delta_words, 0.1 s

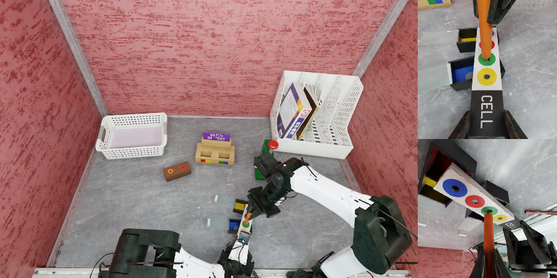R 159 775 312, -43 87 -23, 49 1 -87, 12. L 124 841 227, 29 57 77, 94 0 -35, 38. Camera 884, 2 77 64, 100 -2 0

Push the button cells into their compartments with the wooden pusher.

R right 5 up 17 near 7 tipaway 0 close 12 L right 0 tipaway 0 close 38
